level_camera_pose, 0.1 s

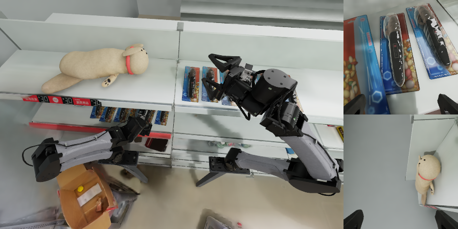R 122 337 364, -64 0 77, -4 100 -3, 91. L -159 777 407, 20 62 76, 93 12 -35, 89. Camera 842, 1 86 51, 100 -1 0
R530584341436500577496600497091 L460694352520562576593512465089

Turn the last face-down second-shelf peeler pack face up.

R530584341436500577496600497092 L453693359503551586599508492089
